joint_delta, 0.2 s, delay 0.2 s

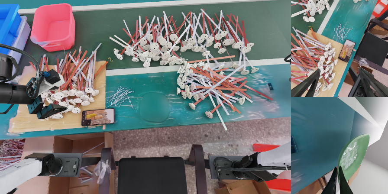R joints -33 114 85 -29 28 -53, 368 -732 97, 14 -64 -75, 15 -74 66, 4. L joints -1 71 73 -76 27 55, 239 321 218, 25 -46 -85, -86 -50 1, 91. Camera 49 3 708, 37 1 -93, 2 -100 0

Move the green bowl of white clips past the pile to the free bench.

R488556471565481486496 L500500500500500500501
